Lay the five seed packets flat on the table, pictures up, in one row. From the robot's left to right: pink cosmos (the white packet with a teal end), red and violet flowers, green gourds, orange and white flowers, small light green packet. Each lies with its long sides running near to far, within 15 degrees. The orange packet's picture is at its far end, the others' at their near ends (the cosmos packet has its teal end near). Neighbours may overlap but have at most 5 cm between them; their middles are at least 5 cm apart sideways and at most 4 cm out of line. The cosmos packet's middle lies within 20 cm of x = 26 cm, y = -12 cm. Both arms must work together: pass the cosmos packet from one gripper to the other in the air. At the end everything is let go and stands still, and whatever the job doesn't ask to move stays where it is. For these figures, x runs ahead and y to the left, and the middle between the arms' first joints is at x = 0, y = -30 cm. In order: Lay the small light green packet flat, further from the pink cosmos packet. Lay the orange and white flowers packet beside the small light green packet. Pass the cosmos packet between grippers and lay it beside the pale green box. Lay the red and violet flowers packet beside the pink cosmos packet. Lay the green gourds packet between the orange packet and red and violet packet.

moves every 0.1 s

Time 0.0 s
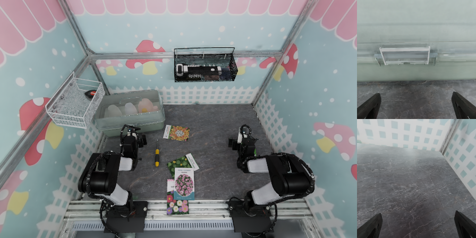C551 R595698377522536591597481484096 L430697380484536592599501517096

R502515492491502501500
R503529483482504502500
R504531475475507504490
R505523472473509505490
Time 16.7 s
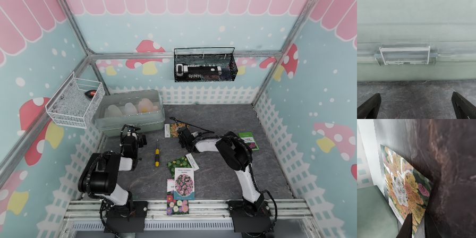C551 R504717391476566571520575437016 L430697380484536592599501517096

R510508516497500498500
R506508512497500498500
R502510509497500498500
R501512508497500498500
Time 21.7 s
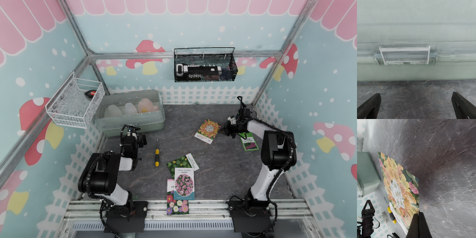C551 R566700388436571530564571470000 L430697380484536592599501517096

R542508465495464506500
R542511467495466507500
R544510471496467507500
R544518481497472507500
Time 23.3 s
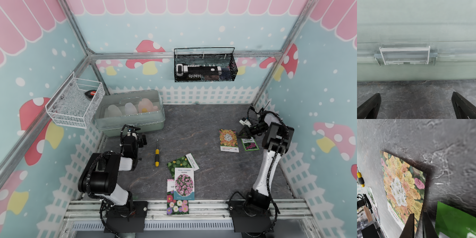C551 R599716387429570501570571504010 L430697380484536592599501517096

R494502489494499505500
R493503488493499505500
R493503488493499505500
R493503488493499505500
R492503488493499505500
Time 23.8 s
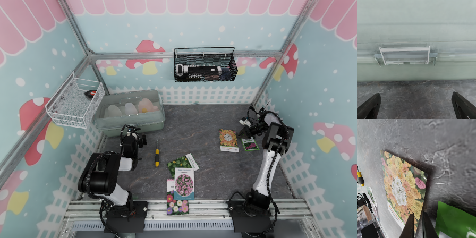C551 R599716387428570500570571505010 L430697380484536592599501517096

R493502489493499505500
R494501491494500504500
R496499495497500503500
R498497499
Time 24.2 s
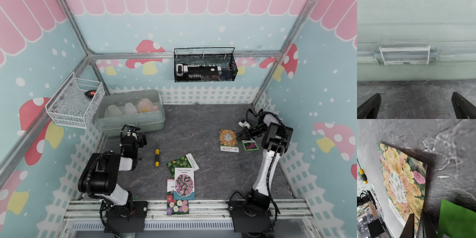C551 R598717384426568496568574501010 L430697380484536592599501517096

R498497501
R499498501
R499498502
R500499502
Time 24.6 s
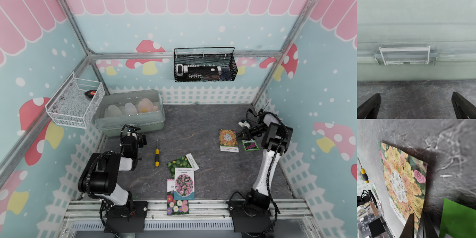C551 R597717384426567496567574501010 L430697380484536592599501517096

hold
hold
hold
R501494501
R502488501
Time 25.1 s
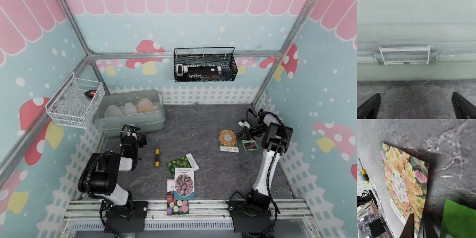C551 R597716384426567496567575501010 L430697380484536592599501517096

R503480500501501496500
R503474499502502492500
R485467483501503489500
R470461468501503486500
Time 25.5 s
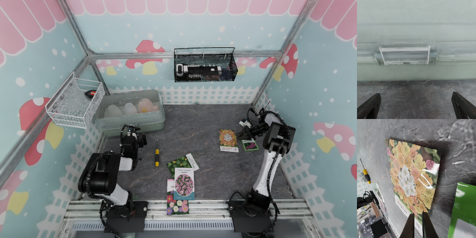C551 R597713382427568497568573499010 L430697380484536592599501517096

R454464456502503485500
R447473456504503485500
R446486456505505488505
R448494458505507490505
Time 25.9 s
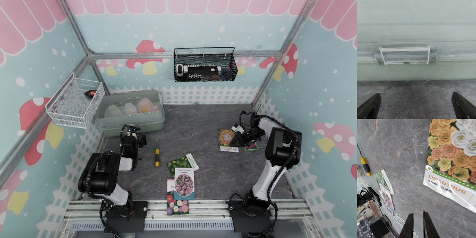C551 R574701360434575494575566498014 L430697380484536592599501517096

R448497460506510492500
R447498463507511494500
R445498466508513498500
R444499469509514502500
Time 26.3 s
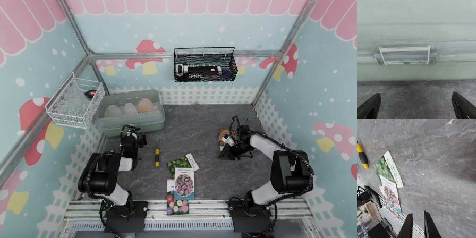C551 R555701340437577497577563497015 L430697380484536592599501517096

R442500469509514506500
R439499470509513510500
R441500470508509512500
R445502471507507513500
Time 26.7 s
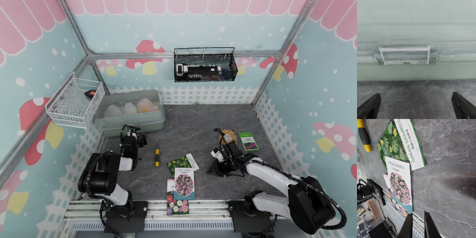C551 R536704319432573497573568498015 L430697380484536592599501517096

R458507477505506511500
R469511482503505508500
R480508497504506506500
R486505508505507505500
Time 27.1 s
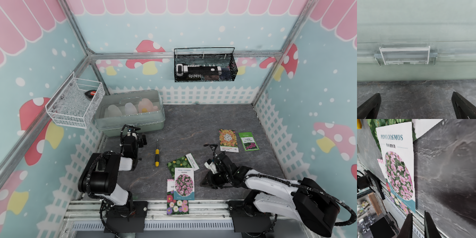C551 R529710308430571492571570497015 L430697380484536592599501517096

R489499515506507505500
R492497515507506504500
R494495514507505504500
R495496512507504503500
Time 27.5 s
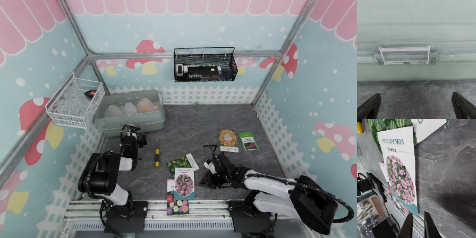C551 R527710309428569494570572495015 L430697380484536592599501517096

R496496511507504503500
R496497511507503503500
R496496510506503503500
R496494508505502503500
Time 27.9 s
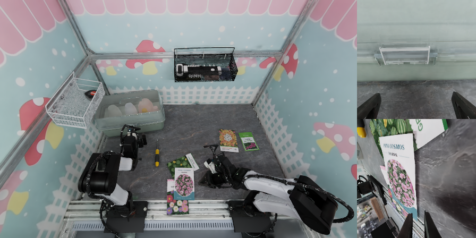C551 R527711310428569498569572495015 L430697380484536592599501517096

R497495506504501502500
R498497503
hold
hold
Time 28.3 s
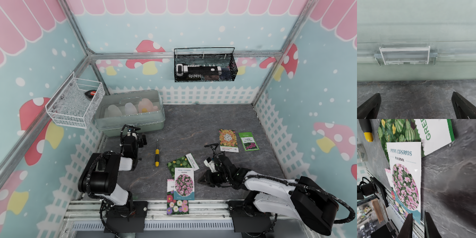C551 R526709312426568501568574497015 L430697380484536592599501517096

hold
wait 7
R495505502501498501500
R489509506502496503500
R489514506501495502500
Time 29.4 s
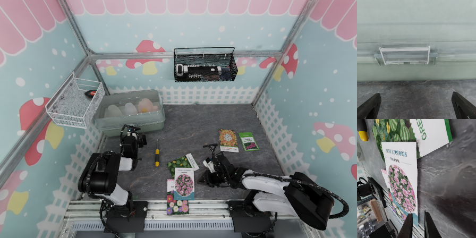C551 R525713312428569499569572497015 L430697380484536592599501517096

R490514505501496502500
R491509504502497503500
R492505504503498503500
R493504503502498503500
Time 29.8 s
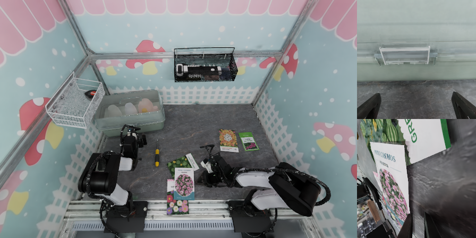C551 R524717313428569497569572498015 L430697380484536592599501517096

R495506501502499502500
R494506500
R493508498
R492507499
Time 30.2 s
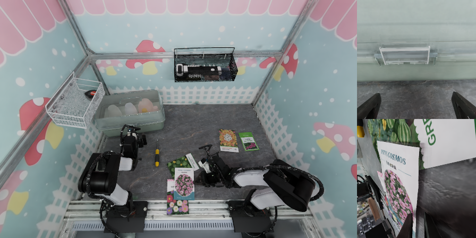C551 R520717313425566497566575503015 L430697380484536592599501517096

R492507500498502498500
R493509501497502497500
R494512501497503496500
R499514501498503496494
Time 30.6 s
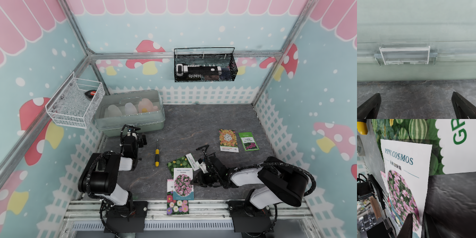C551 R516717312424564496564576503015 L430697380484536592599501517096

R504517500498504495494
R508518500497504495487
R510518500497503494490
R513519498496503493493
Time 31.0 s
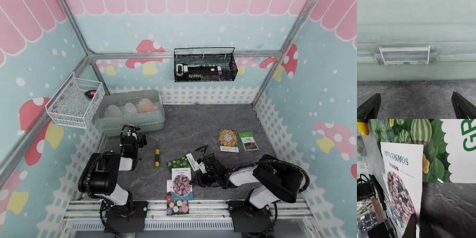C551 R515718313422563496563578503006 L430697380484536592599501517096

R516520496495503491494
R520519491493503488494
R524519487491503485494
R522506489492503486494
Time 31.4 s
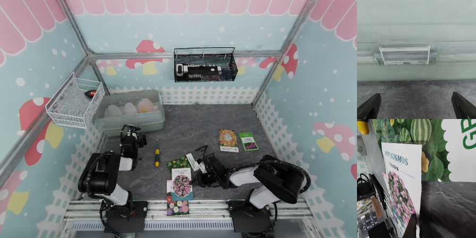C551 R515717312422563496563578503006 L430697380484536592599501517096

R521496491493503487494
R514483498496503491495
R507474503499503495495
R503477504500502497496
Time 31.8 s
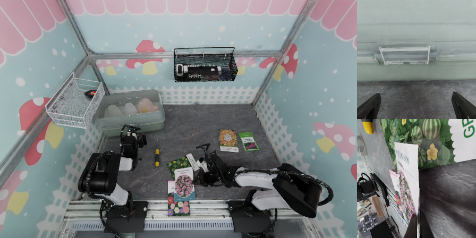C551 R517710312425566496566575501003 L430697380484536592599501517096

R502481504500502498497
R503491503499502497498
R503496503500502497498
R502497504
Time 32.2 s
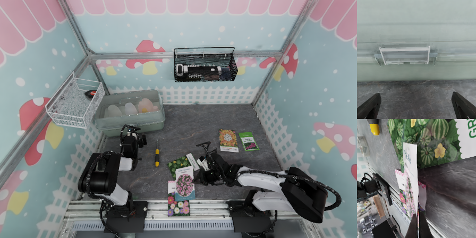C551 R517707312426567496567574501001 L430697380484536592599501517096

R502498504
R502498505
R501498505
R501498504
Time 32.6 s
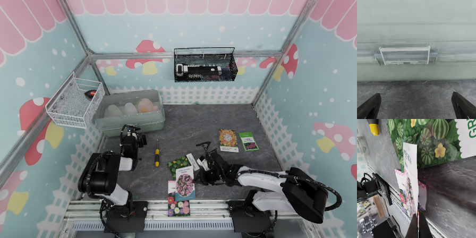C551 R518707312426568496568574500001 L430697380484536592599501517096

R500498502
R500499502
hold
hold
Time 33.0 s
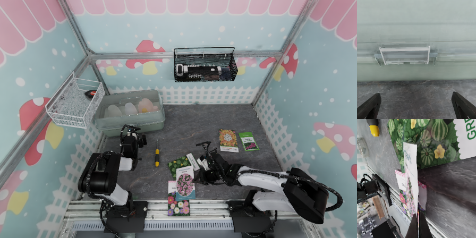C551 R518706312427568496568573500001 L430697380484536592599501517096

hold
L505510492492505508500
L509521484484510515500
L520518474479519524487
L529510467478526530487
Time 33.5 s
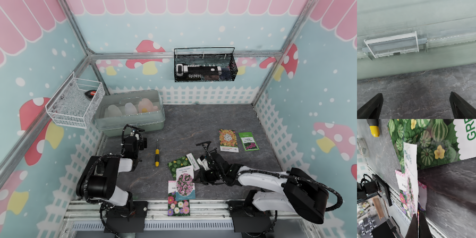C551 R518706312427568496568573500001 L432700377486543589599513510091

R500500500 L539498463480533536479
R500501500 L544494461480538539486
R498494502499501502499 L545494461481540542479
R497487505 L544491463484541543486
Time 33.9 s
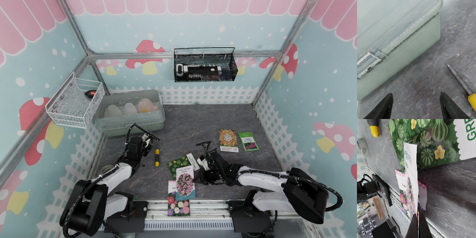C551 R518706312427568497568573500001 L449693366503553585581548467061

R485473523500504509499 L543489464487542543480
R474461540501508516499 L541488464489542543487
R465460558499511521499 L540486465491542542489
R460462567498512523499 L539483466494542541495
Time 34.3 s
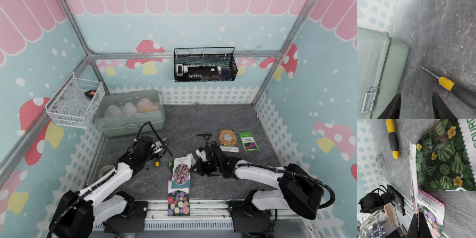C551 R512699326421561506561579492001 L466686357519563575535568435042

R461464574496514526499 L537482469497539537500
R464462576497515529499 L534482472499536534500
R477467571495516530499 L529484478500529526500
R489472566494516529500 L525486484500523520500
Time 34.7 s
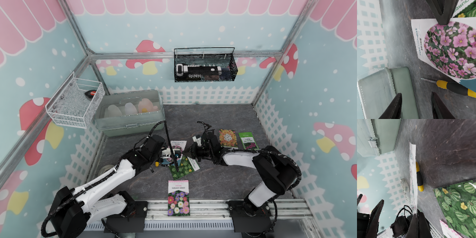C551 R504695348413547518543588478001 L479680349527568568493572431040

R501481552494513524500 L515492489500516515500
R508489540495511520500 L508495492500512512500
R505488526497506516500 L501498495500506509500
R501488517499503513500 L499498497500503506500
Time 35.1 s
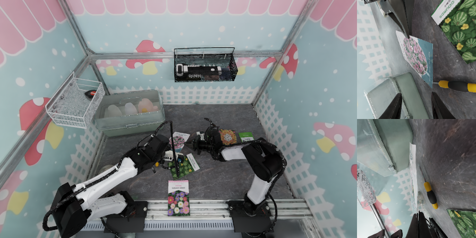C551 R507695363411535530523590464001 L484678347529571564474570434040

R497487507500500510500 L499497499500501504500
R496487502502498507500 L499496500
R496489501503497505500 L499496501
R497491500503497504500 L500496500
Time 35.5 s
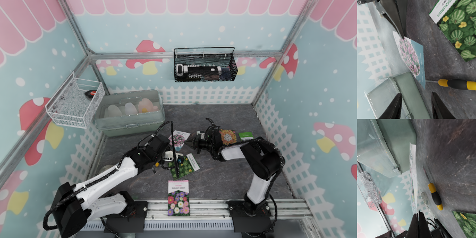C551 R507694365410531532517591462001 L484678346527572564472570434040

R497492500503497504500 L500496500
R497492500502497504500 L500498500
R498494500502498503500
R499497500
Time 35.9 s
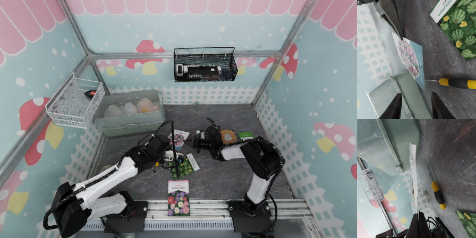C551 R506692365409527531515592464001 L484677346527572564471569434040

hold
hold
hold
hold
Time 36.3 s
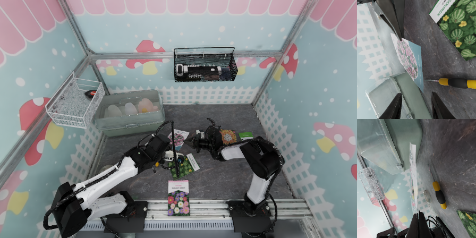C551 R506692365408526530515592465001 L484677346527572564471569434040

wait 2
L506490509508500494500
L512480517516499488500
L512484517522499483500
L508492512524498481500
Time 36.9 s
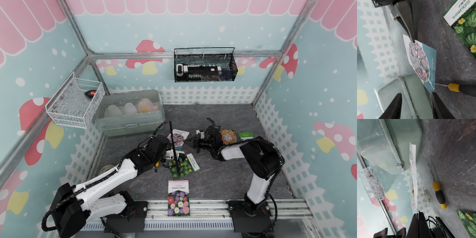C551 R506692365408526530515592465000 L486676349532562572478579442040

L505498507524499481500
L505495507525499481500
L505493508525499481500
L504492506524499482500
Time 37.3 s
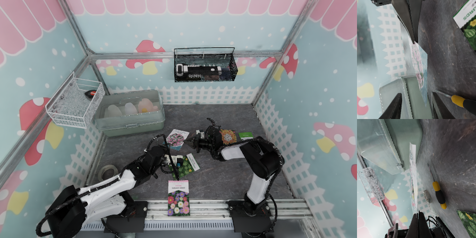C551 R506692365408526530515592465000 L485682349538544581488590457040

L503495505520499484500
L502500503517499487500
L502501501513500490500
L503499499511501491500
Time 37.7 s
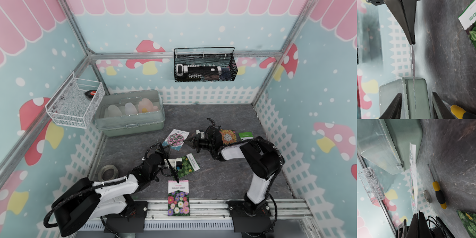C551 R506692365408526530515592465000 L486687350541532585494594467040

L504498506507500494500
L504502513504499496500
L504502515503499498500
L505497516503500497500
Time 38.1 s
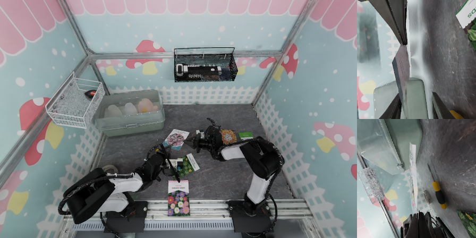C551 R506692365409526531515592465000 L486692353539533586493594467040

L507488513505500495492
L507486509505501494492
L505489505504502495481
L503491503503502496485
